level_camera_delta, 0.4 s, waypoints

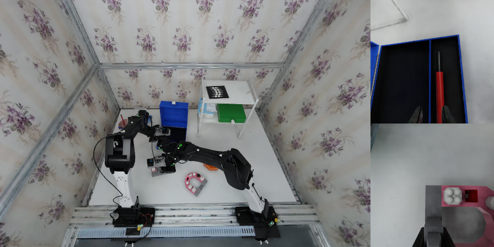R -119 803 324, -52 84 -14, -22 2 97, 16. L -117 789 529, 69 71 11, -10 24 -96, 21. Camera 882, 1 77 63, 100 -1 0

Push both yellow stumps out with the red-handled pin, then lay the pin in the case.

R504531496501496497484 L500497501501500500499
